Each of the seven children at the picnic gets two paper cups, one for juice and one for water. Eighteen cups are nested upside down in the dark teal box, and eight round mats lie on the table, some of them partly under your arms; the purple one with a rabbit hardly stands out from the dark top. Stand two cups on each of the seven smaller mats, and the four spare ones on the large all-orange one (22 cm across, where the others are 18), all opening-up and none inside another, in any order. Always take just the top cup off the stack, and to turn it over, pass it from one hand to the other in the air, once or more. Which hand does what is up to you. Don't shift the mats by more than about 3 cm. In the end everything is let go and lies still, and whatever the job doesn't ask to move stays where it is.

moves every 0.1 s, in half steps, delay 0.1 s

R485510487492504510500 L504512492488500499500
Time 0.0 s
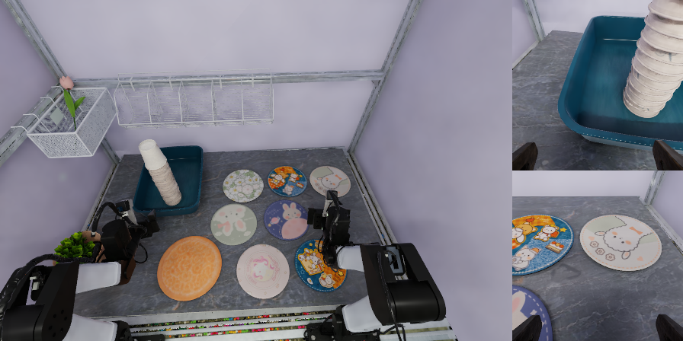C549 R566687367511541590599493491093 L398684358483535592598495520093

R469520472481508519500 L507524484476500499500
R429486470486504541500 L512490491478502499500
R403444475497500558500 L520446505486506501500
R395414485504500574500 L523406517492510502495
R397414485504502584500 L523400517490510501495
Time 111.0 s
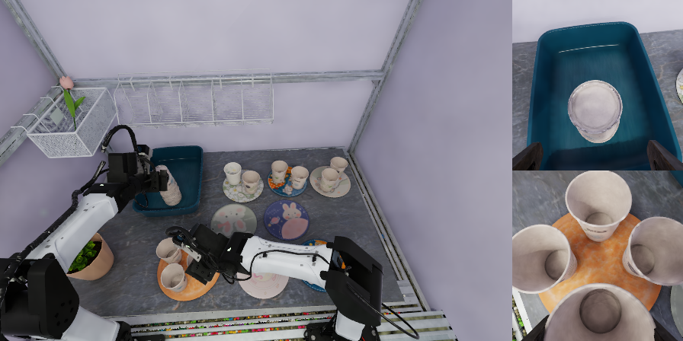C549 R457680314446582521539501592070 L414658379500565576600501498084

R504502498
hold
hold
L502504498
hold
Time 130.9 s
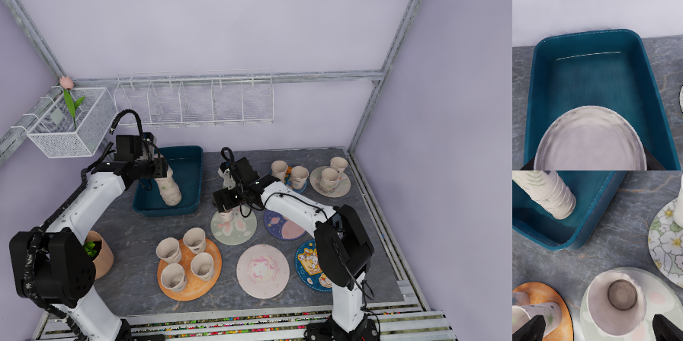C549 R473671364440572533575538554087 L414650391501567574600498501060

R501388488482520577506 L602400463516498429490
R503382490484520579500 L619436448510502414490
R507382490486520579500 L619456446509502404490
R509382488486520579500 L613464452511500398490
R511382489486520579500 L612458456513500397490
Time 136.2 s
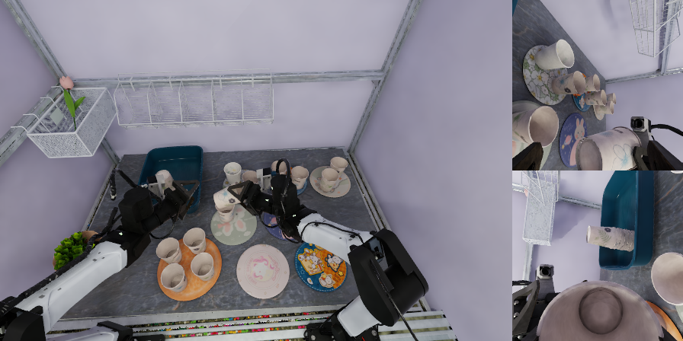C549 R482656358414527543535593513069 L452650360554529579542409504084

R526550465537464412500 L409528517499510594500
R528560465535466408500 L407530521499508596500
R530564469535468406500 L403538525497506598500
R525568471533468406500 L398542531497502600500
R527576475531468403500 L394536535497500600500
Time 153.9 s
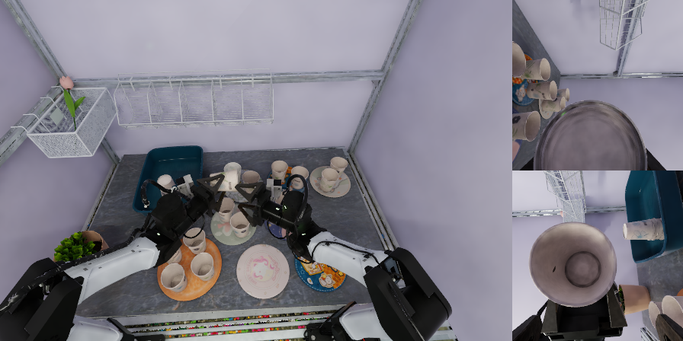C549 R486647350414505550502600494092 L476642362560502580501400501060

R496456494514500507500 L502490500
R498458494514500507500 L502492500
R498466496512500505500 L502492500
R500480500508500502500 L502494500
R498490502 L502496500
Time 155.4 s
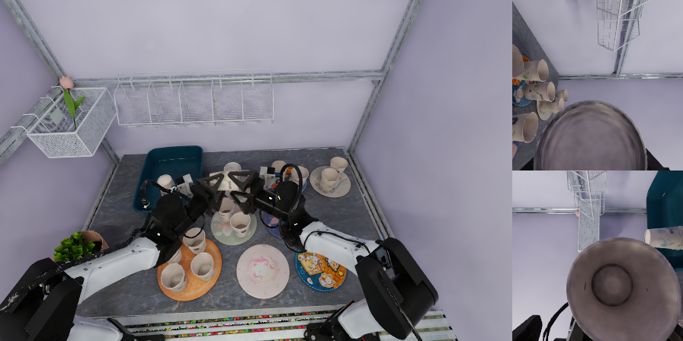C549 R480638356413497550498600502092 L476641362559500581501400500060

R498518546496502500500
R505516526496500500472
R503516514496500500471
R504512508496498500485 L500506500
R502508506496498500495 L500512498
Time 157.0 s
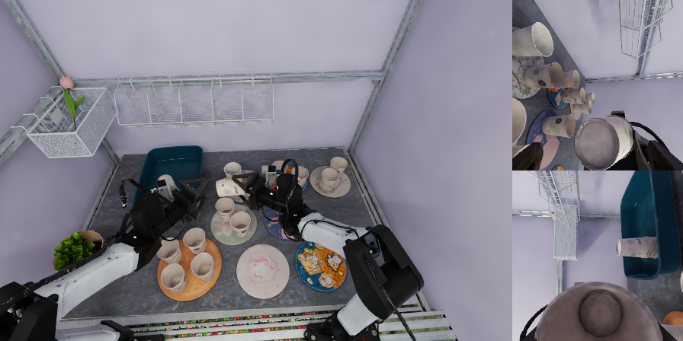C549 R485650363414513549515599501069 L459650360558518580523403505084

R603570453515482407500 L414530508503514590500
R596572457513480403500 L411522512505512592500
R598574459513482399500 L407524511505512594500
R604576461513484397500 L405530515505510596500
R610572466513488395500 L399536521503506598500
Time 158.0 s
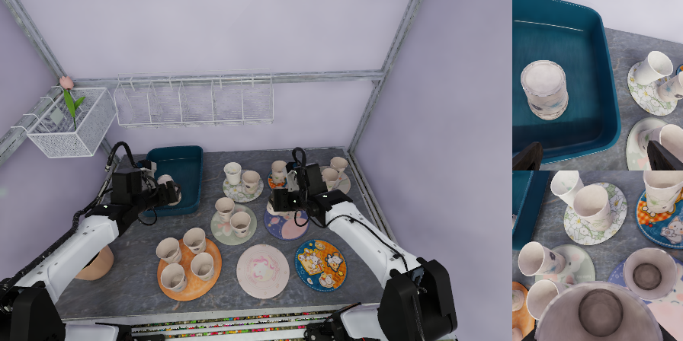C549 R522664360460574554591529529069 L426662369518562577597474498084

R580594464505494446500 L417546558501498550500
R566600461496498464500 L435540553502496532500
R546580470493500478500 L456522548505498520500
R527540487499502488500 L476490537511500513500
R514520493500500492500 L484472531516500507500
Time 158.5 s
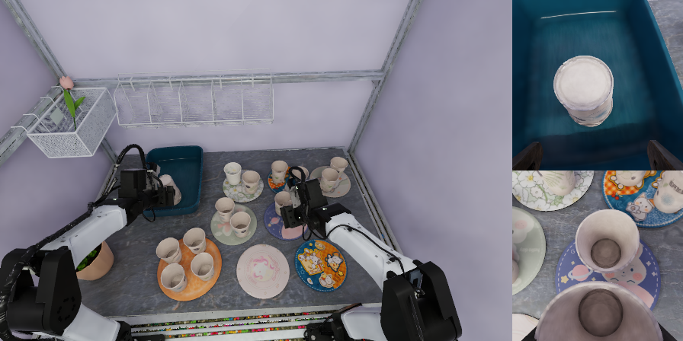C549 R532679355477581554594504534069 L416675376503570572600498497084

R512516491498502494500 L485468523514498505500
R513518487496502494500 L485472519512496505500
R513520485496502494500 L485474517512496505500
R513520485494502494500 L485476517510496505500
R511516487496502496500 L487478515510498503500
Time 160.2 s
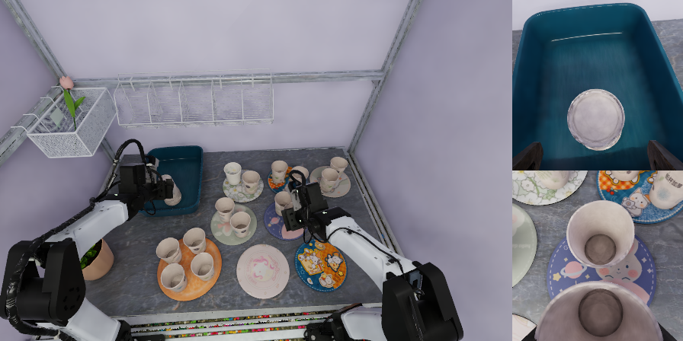C549 R534681354479581555594501533069 L414674384500564577600501499084

R493540514500500500500 L502546548
R493538514 L502530538500500500500
R493532512 L503512522502500500466
R495528510500500500500 L501502512502500498466
R495522510 L502502500500500500482
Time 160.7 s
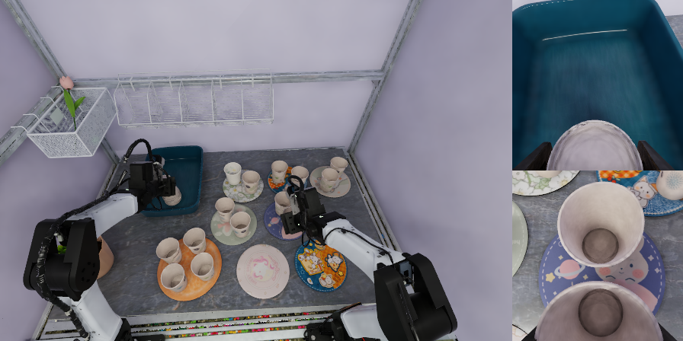C549 R534688354480582554594501533069 L413680391500565576600501499057

R496518508 L502504494498500500494
R498520500496500498519 L502502492496500500494
R500524492492500498519 L503502490494500500494
R503514484488500495512 L503490486494500500504
R505504474482500495500 L503478486492500500500
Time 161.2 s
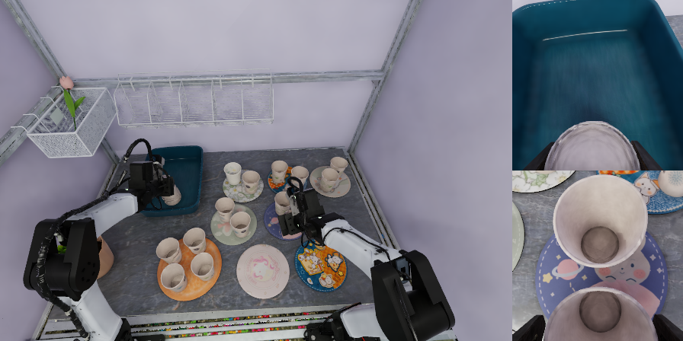C549 R534689354480582553594501533087 L413680390500566575600501499057

R489456481486500505500 L503460484492500500500
R472402497493500518500 L503442482492500500500
R447372509498500540500 L503418482494500498500
R432376507495500556500 L503406480494498496500
R426414494485500565500 L521380487501498484500
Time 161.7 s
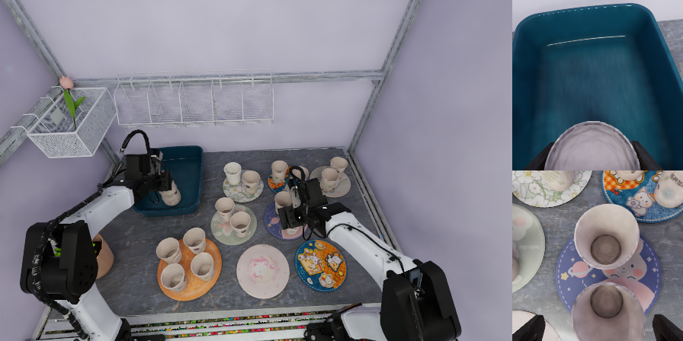C549 R530673355471580553594512533087 L413669391500567574600501499057

R427436488476500571500 L537366490507496472500
R427442488474500575505 L569384475509498448500
R420434494476500579505 L600408461508500428500
R418428498480500581500 L615444446504502412500
R416422504484498581500 L617464444501502404500
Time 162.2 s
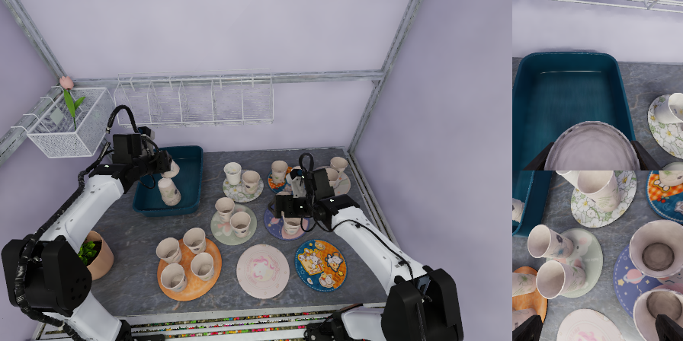C549 R520666353446571544584548526092 L422647390512559580598480500057

R420418506486498581500 L611476444501500400500
R422420504484498581500 L609466451505500396500
R426422500484498581500 L609454451509500394500
R428416500486496583500 L607440453513500395500
R430414496488496581500 L603432451515500393500
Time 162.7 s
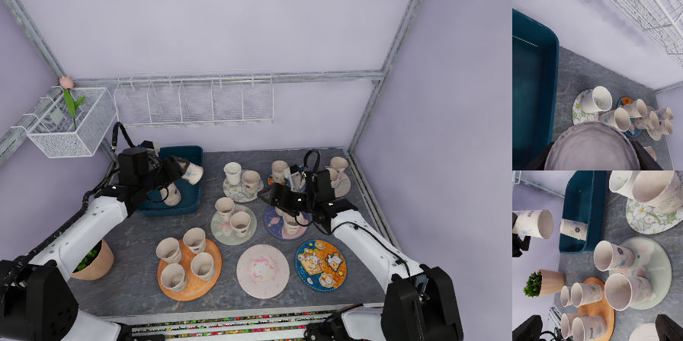C549 R508656354421545541555582515092 L442645380540544581572430502057

R428408492488494581500 L599430451517500393500
R428418488488494577500 L595446449513500397500
R433432487486494573500 L589458446509498402500
R429452486485492557500 L591474445504500422500
R425462484486492545500 L591484445501502438500
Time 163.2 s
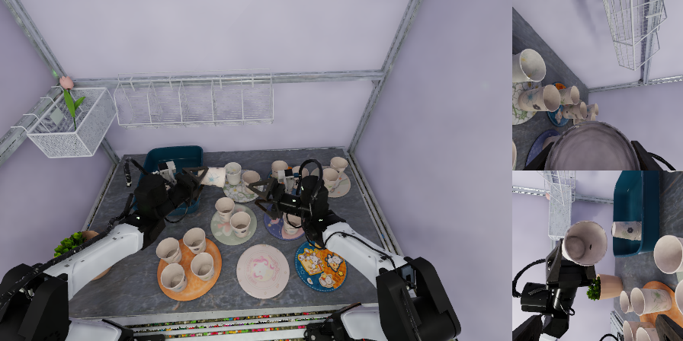C549 R496648352409513539516599504092 L463643369556514582523403500057

R437456487494492532500 L572484456502502456500
R454458492501496522500 L552494469499502472500
R476470501501500514500 L521500485499498484500
R484480503503500510500 L504506494499496490500
R488486505504500506500 L498514498496496494500
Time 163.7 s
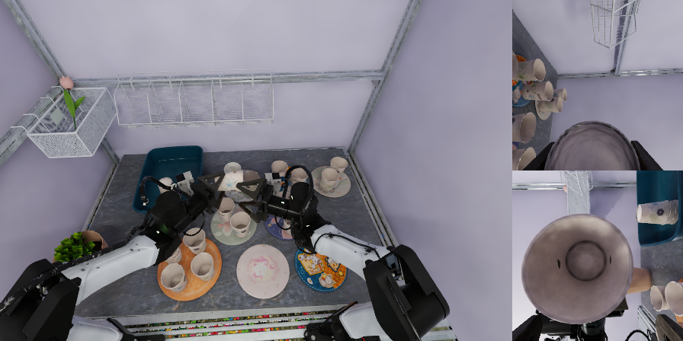C549 R487643348406501535501600499092 L477638362560499580502400497057

R488490503504498504500 L498518498
R488492503 L500522496
R488492503 L502522494
R490492503 L502520494
R494488502 L502512496
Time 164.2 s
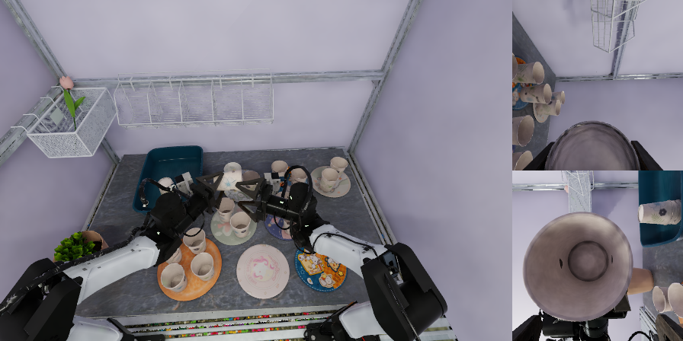C549 R486643349406500535500600498092 L476640362559499581500400499057

R498488502
R498492500
hold
hold
hold
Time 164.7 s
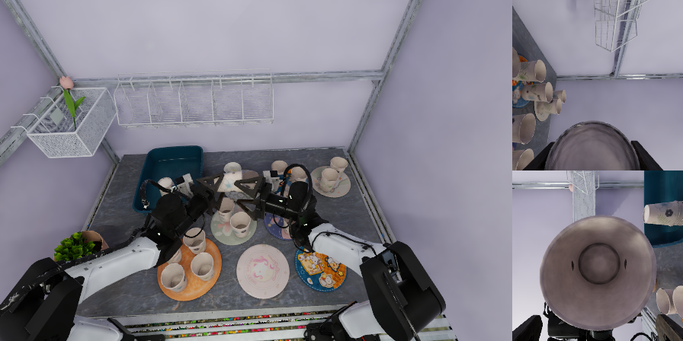C549 R485641349406499534499600500092 L477640362559499581500400499057

hold
R495500520
R490498538
R489498556
R495504558
R502506546
R506506534496500498500
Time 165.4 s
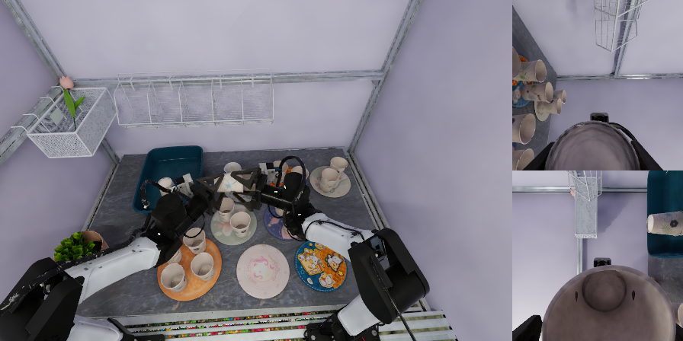C549 R483640357406498535498600501092 L477640362559499581500400499057

R505506516496500498472
R506508506496498498472
R506510502496498498485
R506506502 L500508500
R506506502 L500508500
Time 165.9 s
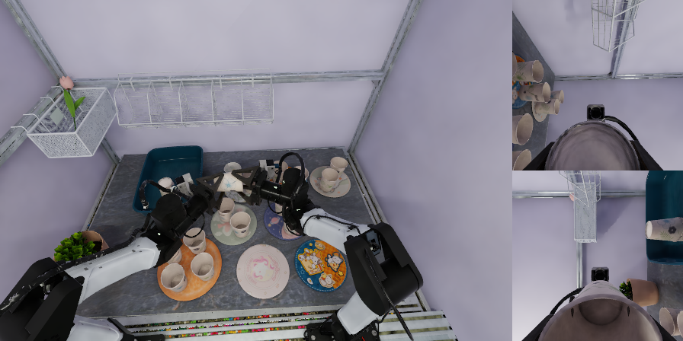C549 R483640360407498536498600501069 L477640362559498581499400498057

R506506500 L500508500
R506508498498498498506 L500508498498502504528
R504508494 L500508498498504504528
R502508494 L491514488498508508517
R500508492 L481516477499514510500
R503546472501494482500 L437530473499510524500
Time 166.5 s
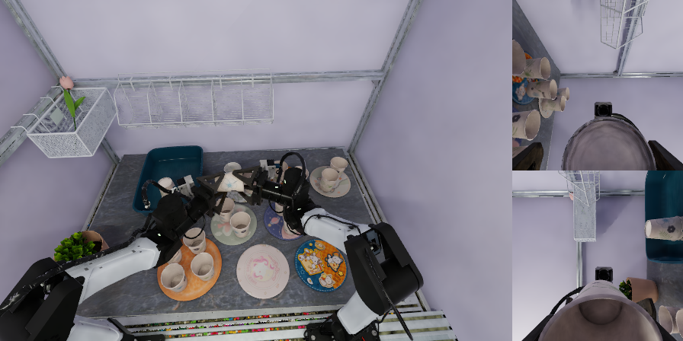C549 R483641360406499534499600499069 L476644360561503579502400502084

R508580454506490468500 L399544475496506538500
R519588437517482451500 L388544488499502554500
R528576423527476439500 L402532495503506564500
R532554422538470432500 L422528502504510572500
R536550422540466426500 L427522508506512578500
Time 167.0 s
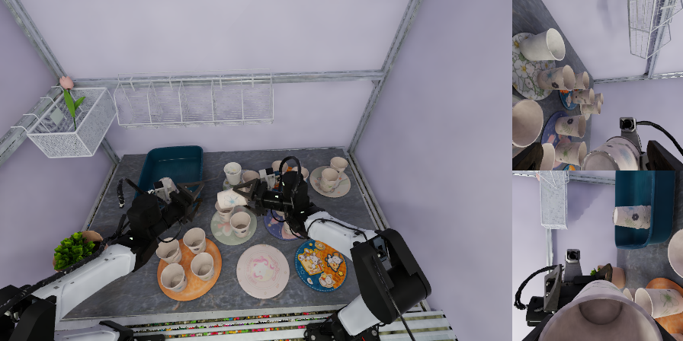C549 R486652353406519528521598506069 L456653359556522580529404506084

R536552428540464424500 L427512514508512581500
R538558430540464420500 L423510514508512581500
R540564430538466418500 L419512516508510583500
R538560428538466416500 L417518520506508582500
R540556432540466416500 L415522526506506584500
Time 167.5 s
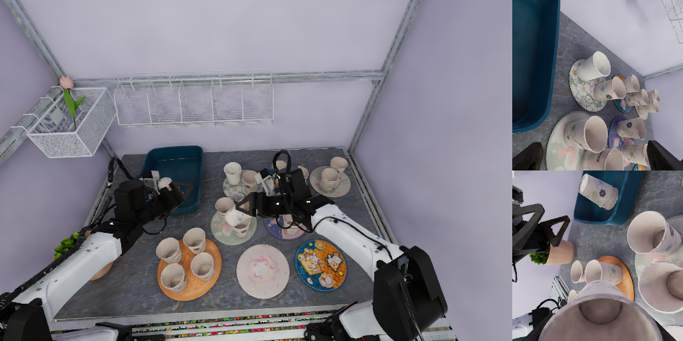C549 R491658344416551519555576536069 L442657362544545577570428502084

R545554438542466416500 L410524529504504586500
R547552444542468416500 L408520533506502586500
R549550448542470416500 L408514537508502586500
R534542454542470426500 L416512546510502579500
R522534459543472434500 L423512552510502573500
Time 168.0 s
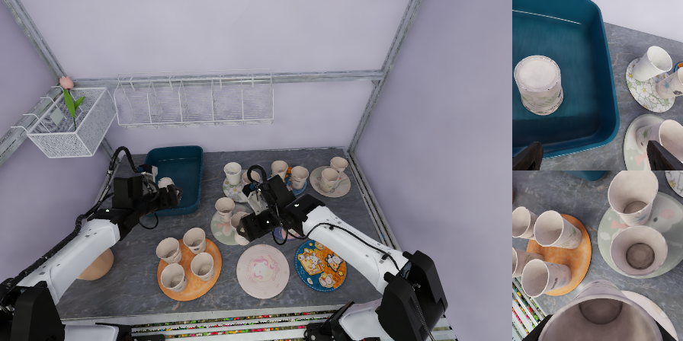C549 R494668332446582520569529566069 L425666368517563576597475499084

R520548453535476448500 L429524558507500554500
R523566447524480459500 L431530567506498540500
R536574458512490469500 L447520563509496524500
R537566472507496478500 L465504556511496515500
R524532491507498488500 L482478543516498507500
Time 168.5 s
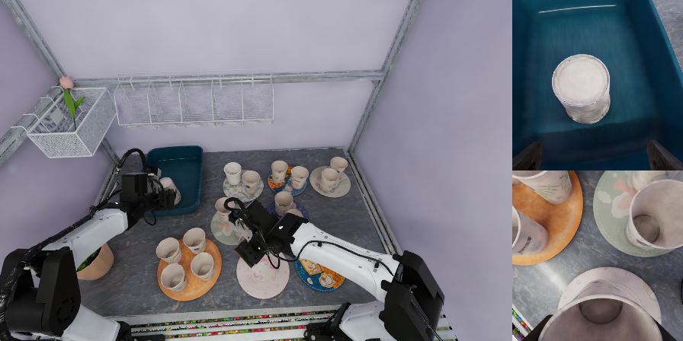C549 R496678323463590523563506577069 L416679373503570571600498498084

R514512495508498494500 L488462537518498503500
R508500496508498496500 L488458531516498503500
R508500494506498496500 L488460529514498501500
R510502493504498496500 L489464527514496501500
R512504491504498496500 L489468523512496501500
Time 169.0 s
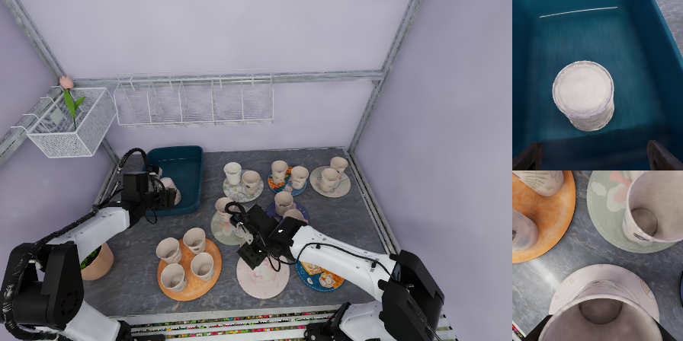C549 R497680323465590525563504577069 L415678376502568573600500497084

R510504491 L491476520510498501500
R508502494 L493484514506498500500
L496492508
hold
hold
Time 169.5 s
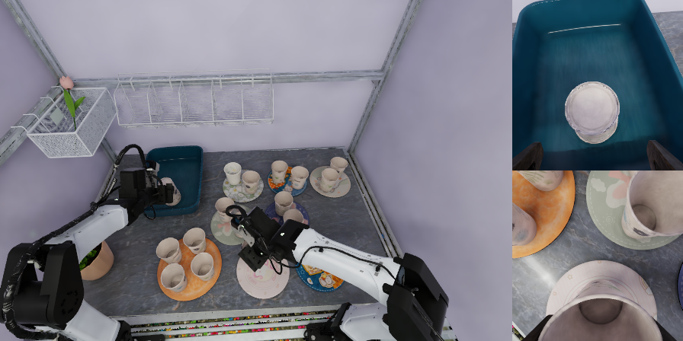C549 R498680322466590526563501578069 L414675379501565576600500498084

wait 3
R494508504 L501512522502500500500
R490516509502500504500 L500524544504500500500
R488530509 L501540558
R490540509 L501546558
R490542507500500500500 L502532546502500500500
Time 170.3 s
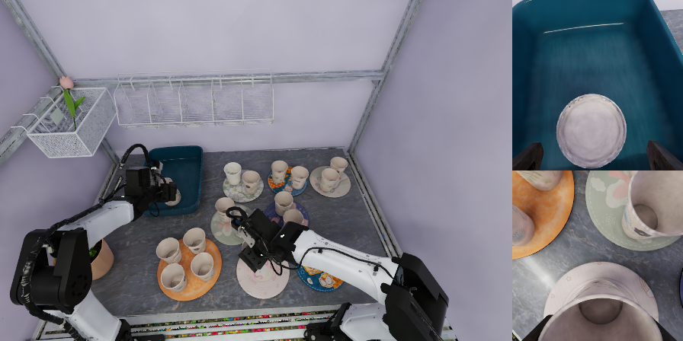C549 R498683323465590527563501578069 L414682386501566575600500498084

R490542507 L500516534
R494538508498500498500 L501500520504500500467
R496534506 L501494510504500500467
R496526506 L502496500500500500482
R498524504 L502498494498500500493
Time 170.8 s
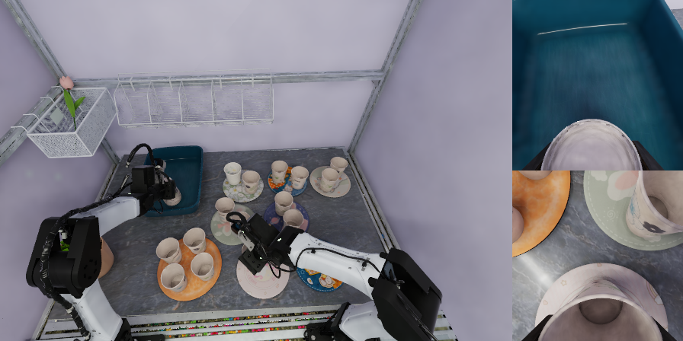C549 R498689323465590526562501578069 L414684390501565576600501498058

R502522500496500496519 L503496490496500500493
R508522494492500492519 L501496488494500500493
R515508489489500489512 L503484486492500500490
R521496481487500487500 L503472486492500500490
R495442490486500503500 L501452484492500500504
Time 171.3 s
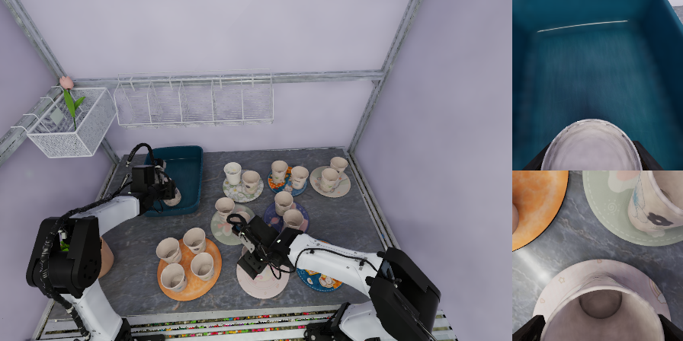C549 R499691321469592524562501578087 L414684390501567574600501498058

R464390500489502523500 L501438480492500500500
R455372516484510545500 L503412478494500498490
R463384520477518557500 L503396478
R479420523465524560500 L519372485503498484504
R477436521459524562500 L537356490507496472500
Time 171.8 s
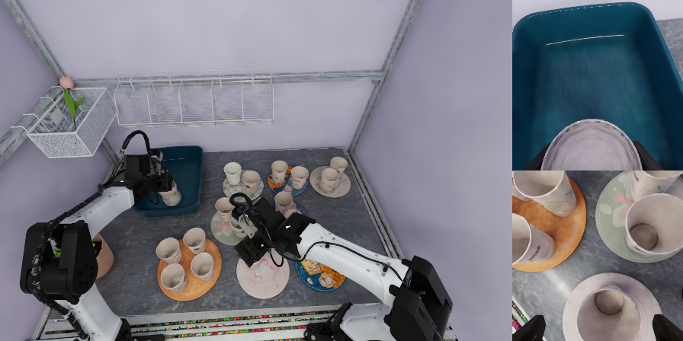C549 R495673325453585522565516575087 L414671390501568574600501499058

R469434524460524568505 L569372475509496448490
R465426528462524574505 L598396459510498430490
R464422532464524576500 L617430442504502414504
R466424534464522576500 L623450438503502404500
R468422536466522576500 L617460442503502398490
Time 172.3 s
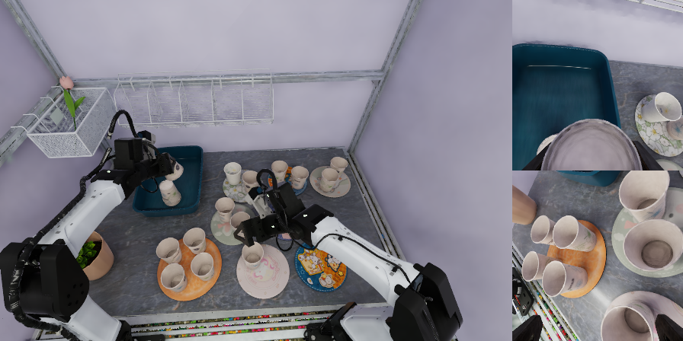C549 R493663332426564518563558551092 L427649387520556580594465501058

R470418539466522576500 L615456446505502396490
R474412541468522576500 L615442448509502394504
R476406541472522579500 L613428448513502395500
R482406541472522579500 L609420447517502393490
R486406539474520579500 L605418445517500393490
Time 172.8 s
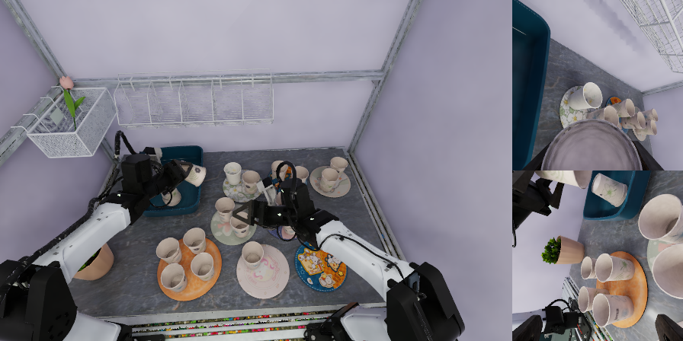C549 R490656339410538523543586527092 L445647379544538581563422503058

R488414537472520575500 L599434443513500399504
R490428536470518569500 L595446443511498404500
R488450535471514557500 L593460441506500422490
R486462537474512545500 L595472441503502438490
R486460535484508533500 L577474452502504456504
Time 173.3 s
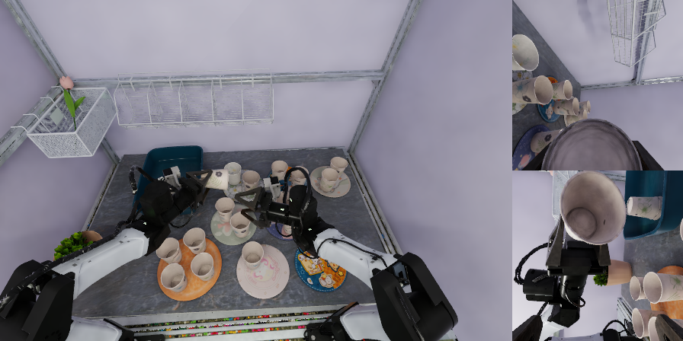C549 R487648344405509531511599505092 L467644367557510581516401501058

R490456534493506524500 L556482465501502472500
R493462524499504516500 L525490481499500484490
R493466520501502510500 L507498488499498490490
R495474516504502508500 L498504492498498494504
R495482514504502506500 L500508492
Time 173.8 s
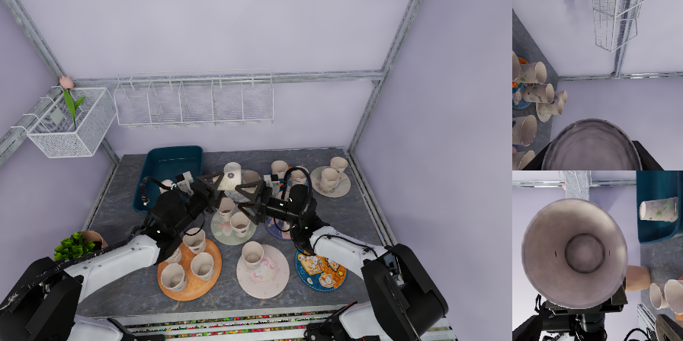C549 R486644347406501534501600498092 L476639363559499581501400498058

R495484514 L503510490
R495486512 L505512490496502498490
R495488510 L505512490
R498490506 L502506494498502500504
R498494504 L500502496
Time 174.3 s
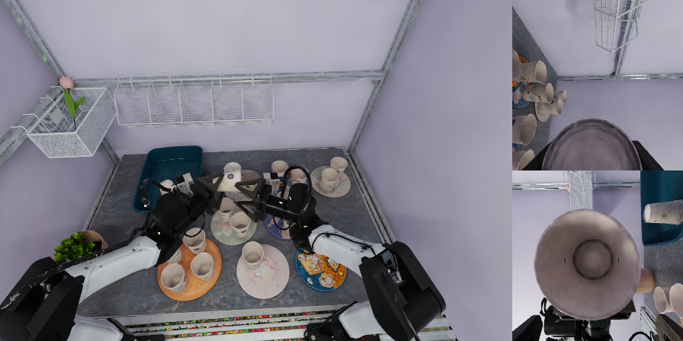C549 R486643349406499535499600499092 L476641362559500581500400499058

L500498498500500500490
hold
L500498498500500500504
hold
L500498498500500500490
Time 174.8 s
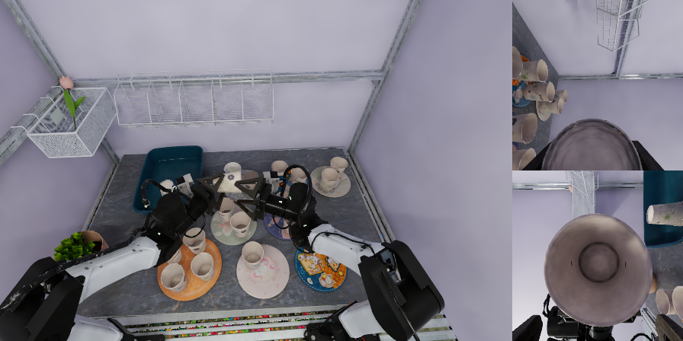C549 R485642349406498535498600500092 L477641362559500581500400500058

R493498520
R486494539498498498500 L500498498500500500504
R485494555
R491500558498500498500
R500508542 L498498500500500500490
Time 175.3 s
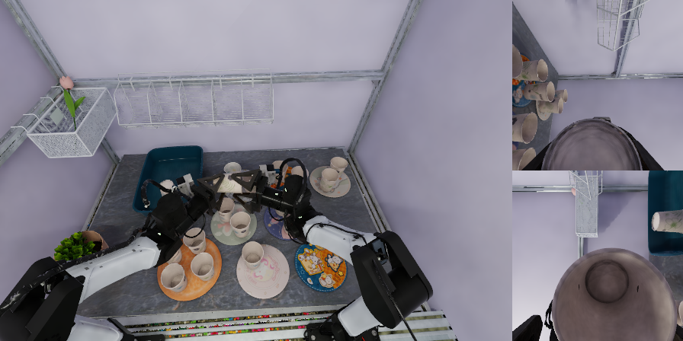C549 R482639357406497535497600502092 L477641362559500581500400500058

R504514530
R505510512496498498472 L500498500500500500504
R504508504496498498472
R504506500496496498485
R504502500 L500506500498500502490
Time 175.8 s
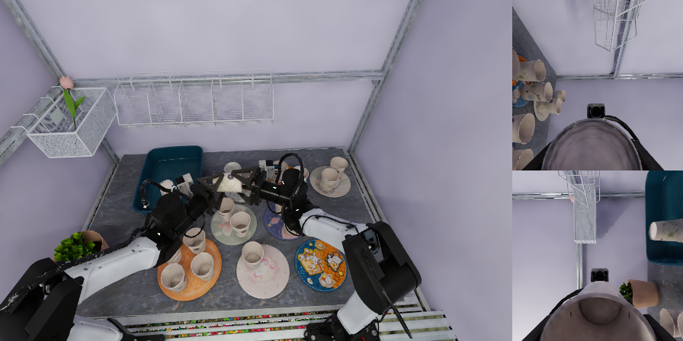C549 R482641361407498536498600500069 L477640362559499581500400499058

R504502500 L500506500
R504502498 L500504500500500502504
R504504494500498498506 L502506498500502502528
R504506492 L502506496500504502527
R504506492 L491514488500508506517
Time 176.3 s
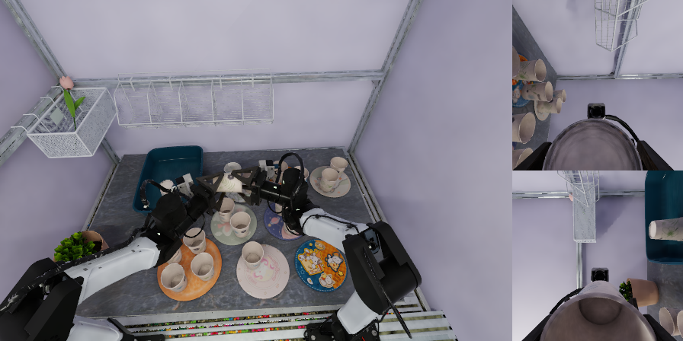C549 R482641361407498535498600500069 L477640362559500581500400500076

R502506492 L481520477497512512500
R510536466501494484500 L439538475497510526500
R519564441502486470500 L403550479498506540500
R541564410512480455500 L392554491499504556500
R558544391525476445500 L404554497501508568500
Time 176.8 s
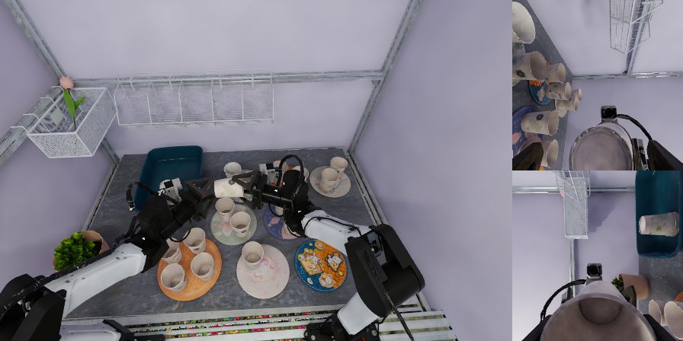C549 R485647355405508531509600500069 L462647359558512581515401503084

R568530385535470434500 L422554504500512576500
R568538383538466424500 L427550510500512580500
R568558387532464416500 L429538516504512582500
R570570389531462411500 L427534516504512584500
R573576394531464409500 L421536518504512584500
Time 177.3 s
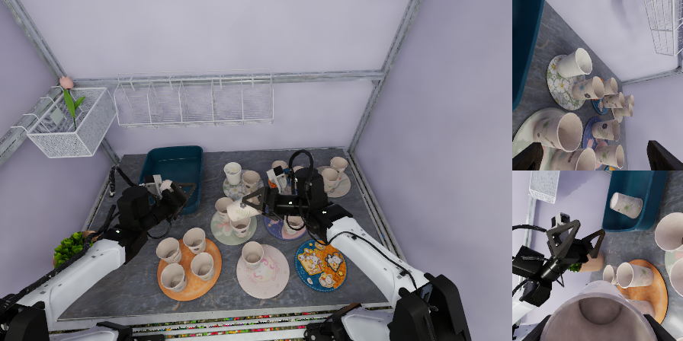C549 R496645340409534523540588527069 L447655361550536579554416504084

R575574398533466410500 L417540522502510586500
R573572404535466410500 L412546528500506588500
R571568409539466412500 L412550530500504588500
R570570421541470412500 L410546533502502588500
R567572433542472414500 L408540539504502588500
